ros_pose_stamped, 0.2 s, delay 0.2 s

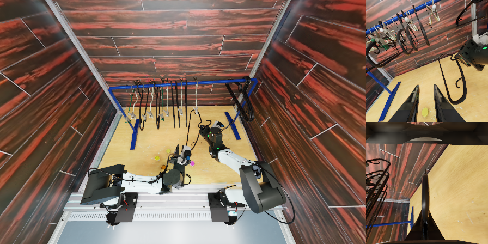R 409 -194 165, 92 27 -29, -13 -50 -85, 4. L 228 -48 227, 100 -5 3, -4 -93 -37, 26. Camera -47 -63 796, 62 0 -79, -1 -100 0
right_pose: {position: {x: 0.4088, y: -0.1942, z: 0.1654}, orientation: {x: -0.737, y: 0.321, z: -0.457, w: 0.381}}
right_gripper: {position: 0.0039}
left_pose: {position: {x: 0.2284, y: -0.0481, z: 0.2269}, orientation: {x: -0.680, y: 0.150, z: -0.708, w: 0.118}}
left_gripper: {position: 0.0262}

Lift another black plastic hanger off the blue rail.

right_pose: {position: {x: 0.4064, y: -0.2635, z: 0.1586}, orientation: {x: -0.739, y: 0.310, z: -0.463, w: 0.378}}
right_gripper: {position: 0.0002}
left_pose: {position: {x: 0.2703, y: -0.0832, z: 0.2801}, orientation: {x: -0.716, y: 0.011, z: -0.698, w: 0.026}}
left_gripper: {position: 0.0266}
